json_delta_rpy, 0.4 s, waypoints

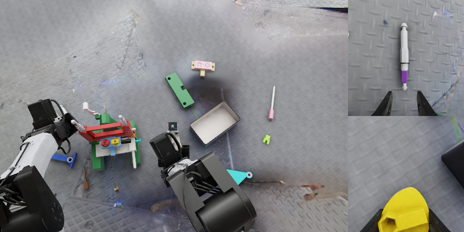R 353 -119 28, 47 -14 -87, -28 -96 0, 59. L 538 220 60, 47 3 -88, 36 -92 16, 36. Camera 165 -64 875, 34 -10 -93, -29 -96 0

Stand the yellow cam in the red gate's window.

{"right": {"position": {"x": 2.5, "y": -3.2, "z": 4.4}, "rotation": {"roll": -0.7, "pitch": -1.8, "yaw": -0.5}, "grip": 0.19}, "left": {"position": {"x": -0.5, "y": 0.0, "z": -0.8}, "rotation": {"roll": 0.2, "pitch": 0.2, "yaw": -0.5}, "grip": 0.39}}
